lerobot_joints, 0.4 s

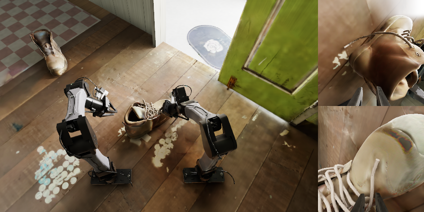R joints 18 92 52 -16 -29 41, 329 -32 95, 30 62 -73, -13 -73 -67, 18. L joints 17 95 79 -80 37 9, 288 215 172, 8 -60 -80, 16 -78 61, 22. Camera -173 -31 1008, 51 1 -86, -1 -100 -3
{"right_j1.pos": 17.7, "right_j2.pos": 91.7, "right_j3.pos": 51.5, "right_j4.pos": -16.4, "right_j5.pos": -29.0, "right_j6.pos": 40.5, "right_grip.pos": 19, "left_j1.pos": 16.8, "left_j2.pos": 95.1, "left_j3.pos": 78.8, "left_j4.pos": -80.1, "left_j5.pos": 37.3, "left_j6.pos": 8.7, "left_grip.pos": 24}

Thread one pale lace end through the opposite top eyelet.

{"right_j1.pos": 17.7, "right_j2.pos": 91.9, "right_j3.pos": 51.6, "right_j4.pos": -15.8, "right_j5.pos": -27.8, "right_j6.pos": 40.7, "right_grip.pos": 18, "left_j1.pos": 16.8, "left_j2.pos": 95.1, "left_j3.pos": 78.8, "left_j4.pos": -80.1, "left_j5.pos": 37.3, "left_j6.pos": 8.7, "left_grip.pos": 24}
